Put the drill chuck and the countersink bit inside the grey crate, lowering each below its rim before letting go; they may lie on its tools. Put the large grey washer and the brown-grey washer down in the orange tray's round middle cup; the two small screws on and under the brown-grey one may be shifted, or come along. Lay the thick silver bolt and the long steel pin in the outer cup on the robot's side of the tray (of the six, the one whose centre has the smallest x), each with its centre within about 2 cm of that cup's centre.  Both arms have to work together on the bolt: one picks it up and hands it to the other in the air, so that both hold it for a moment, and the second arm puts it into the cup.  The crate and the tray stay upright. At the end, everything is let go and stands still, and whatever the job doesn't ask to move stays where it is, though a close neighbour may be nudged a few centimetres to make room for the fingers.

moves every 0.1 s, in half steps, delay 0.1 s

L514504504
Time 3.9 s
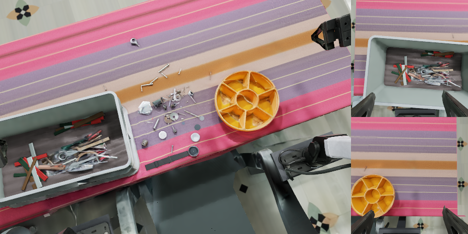C576 R596654347484588545594499534092 L393653271486588544595499533092

L525506507499500497500
L555512513497498497500
L577514518498494495500
L606522522499490493500
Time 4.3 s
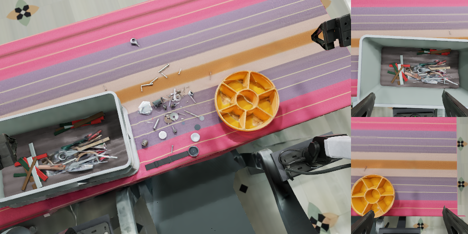C576 R596654347484588545594499534092 L400655274489590542596499528092

L622522525499484493500
L631524529500478491500
L630526532500474491500
L627534538498470490500
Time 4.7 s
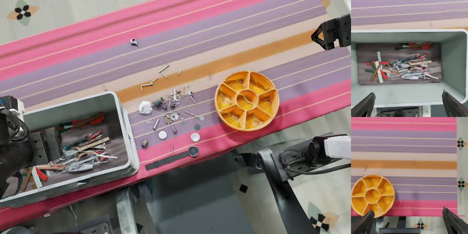C576 R596654347484588545594499534092 L424659278494592539597496523092

L630538541496470489500
L632536542496472489500
L635528546498474488500
L639518552504474486500
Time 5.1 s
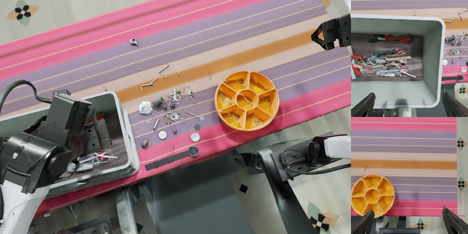C576 R596654347484588545594499534092 L448668283495595532596496527092

L643516551505476485500
L642524551503478484500
L640534548502480486500
L626564542490480487480
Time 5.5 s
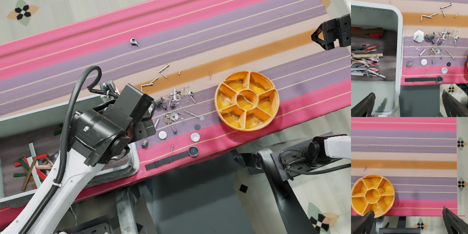C576 R596654347484588545594499534092 L472674290498596529594492532092

L611588535481482489480
L581618524468482493462
L561634516462484492471
L549626508465486491471
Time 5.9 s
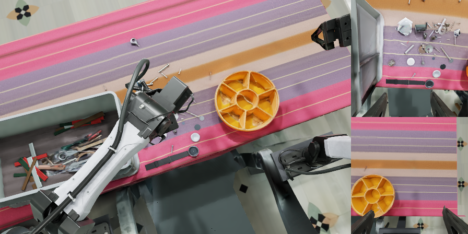C576 R596654347484588545594499534092 L487692294496599515592498539051

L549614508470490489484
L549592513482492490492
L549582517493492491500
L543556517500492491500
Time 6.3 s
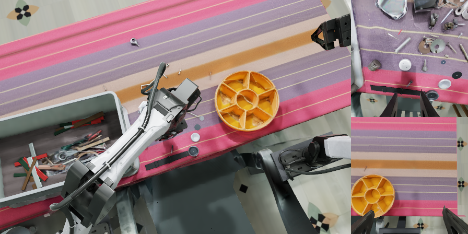C576 R596654347484588545594499534092 L493713295496600499591504542029

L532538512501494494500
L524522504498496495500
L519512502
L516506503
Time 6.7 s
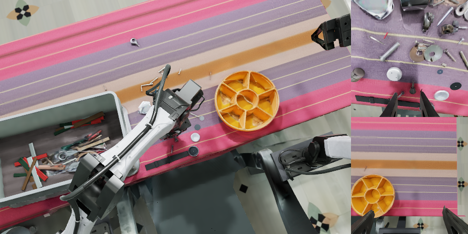C576 R596654347484588545594499534092 L496719296497600499590503543029

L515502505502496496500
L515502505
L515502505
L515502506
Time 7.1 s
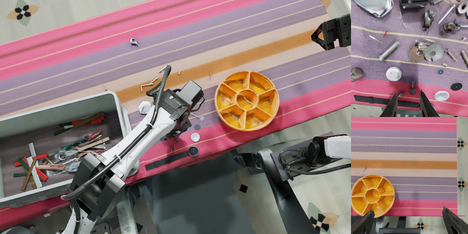C576 R596654347484588545594499534092 L496719296497600499590503544029

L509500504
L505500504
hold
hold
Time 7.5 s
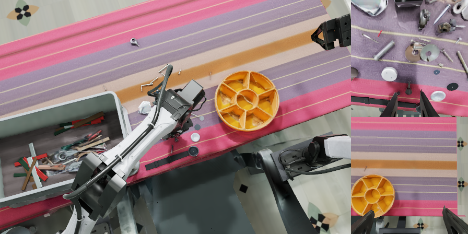C576 R596654347484588545594499534092 L498719297498600499589502545029

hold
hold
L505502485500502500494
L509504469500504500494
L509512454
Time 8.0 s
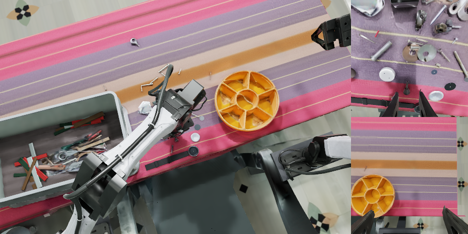C576 R596654347484588545594499534092 L499720297499600500590500545025

L504514445497504501500
L502508461
L500498476
L498496490
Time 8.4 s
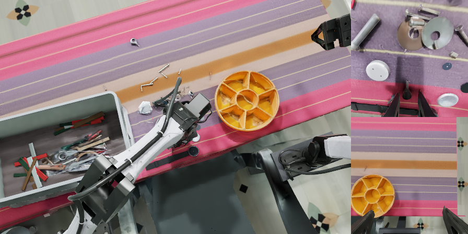C576 R596654347484588545594499534092 L501727290498600498591503542024

L495498496
L495498496
L493504495
L491504492
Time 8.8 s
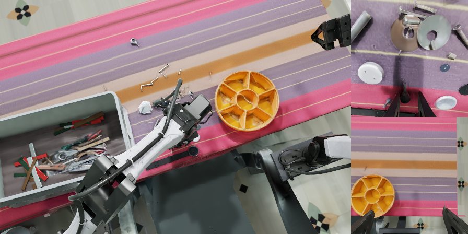C576 R596654347484588545594499534092 L502728291499600500591501542023

L489502491
L488502488
L488502488
L488502488
L488502488
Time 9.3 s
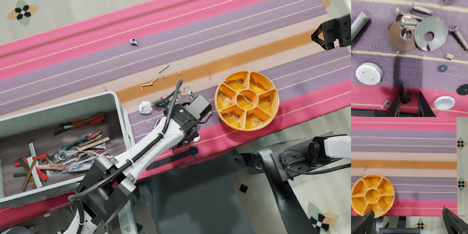C576 R596654347484588545594499534092 L503728291500600500591500542023

L488502488
L490502489
L490502489
L491502492
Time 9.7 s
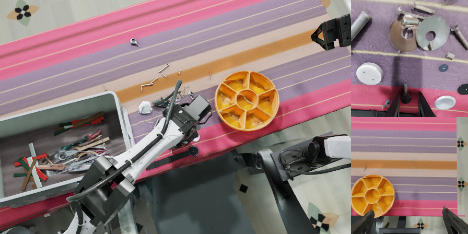C576 R596654347484588545594499534092 L502728291501600501590499543023

L493502495
L493502495
L495502496
L495502496
L497502497
L497502497499500502477
L497502497499500502477
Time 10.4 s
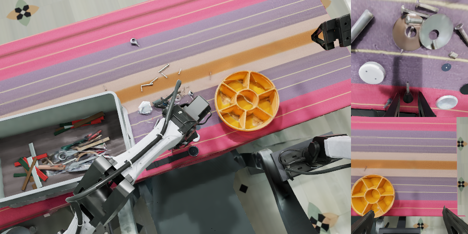C576 R596654347484588545594499534092 L502728290500600500590500543018

L496502498499500502488
L498502499499500502488
L498502499499500502488
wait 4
R489508495498496499500 L503480503503500497490
R478516490497494497500 L507458509508500492490
R450538478492486492490 L508412512510500491490
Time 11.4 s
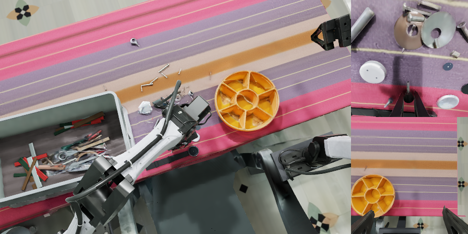C576 R595655347484589544594500535092 L502728290500600500590500543013

R430550470491480490490 L510368517511500490490
R410564456488476488485 L505326528523526482490
R397572451489474486490 L500306539535552476490
R390578448487474484485 L478300530536576478490
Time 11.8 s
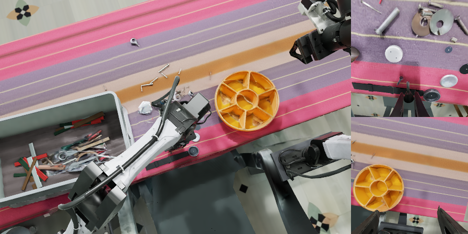C576 R581665341483593533586498551075 L499715287498600497592503538013

R390584448486476483489 L460306533538590482490
R388590451484476482485 L433328534537596485490
R388594451484476482489 L417344531538602488490
R386592451484474482485 L390376528534604493490
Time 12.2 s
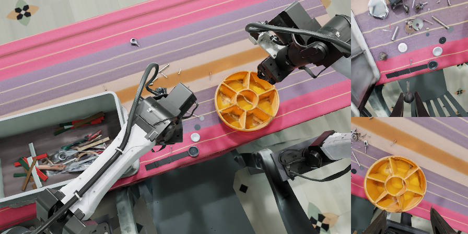C576 R561680331486597521572496569055 L490690288506600507600494500013

R384592450484472482490 L369402519529606499490
R383592449484472482485 L353438512522606505490
R377586451485470485489 L351462512518604508490
R378574460487472490486 L352474510518604508490
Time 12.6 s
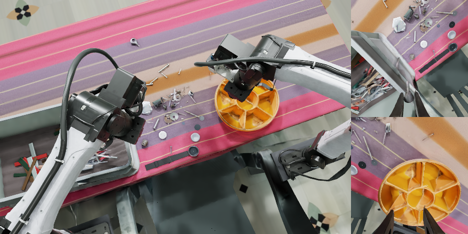C576 R542698321497600507557496582035 L466679290509599511590496457013

R384570465487474494491 L351478507519604506490
R405568472493484501500 L364494506519606506490
R419568476498490506500 L375512507521608507490
R444548482499496506500 L412546507514588502490
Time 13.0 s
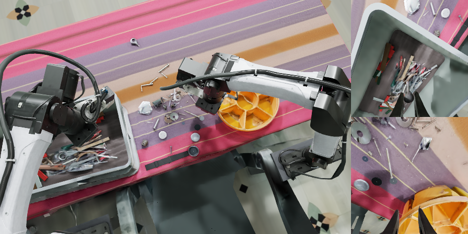C576 R526713315503600501545498589024 L440681290509599508565500424013

R462534488 L438568512512566498490
R475514493 L469586511508546497490
R483504495 L484596511504534495490
R486500496 L493600512502526494490
